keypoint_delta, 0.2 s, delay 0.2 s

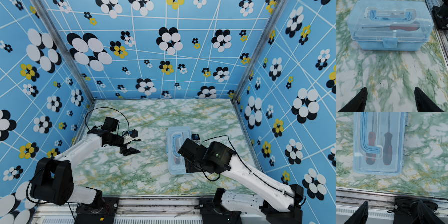R 122 668 249, -2 94 34, 99 -2 12, 70. L -166 754 377, 81 59 5, 8 -3 -100, 69. Camera 901, -1 77 63, 100 1 0

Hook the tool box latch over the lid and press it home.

R504491498494498504503499505 L499497503501498494500500503
